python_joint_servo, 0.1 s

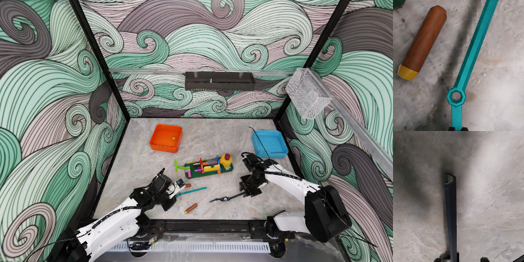R joints 22 78 42 -56 -16 91, 159 -191 50, -11 24 -96, -93 -36 2, 31. L joints -38 45 18 -35 9 13, 136 164 40, 28 -41 -87, -81 -59 1, 7. Camera -135 54 887, 65 0 -76, 1 -100 1
right.servo_j([0.392, 1.357, 0.732, -0.979, -0.275, 1.584])
right.gripper.move(0.031)
left.servo_j([-0.664, 0.785, 0.321, -0.616, 0.149, 0.225])
left.gripper.move(0.007)

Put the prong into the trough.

right.servo_j([0.426, 1.385, 0.688, -0.860, -0.269, 1.619])
left.gripper.move(0.000)
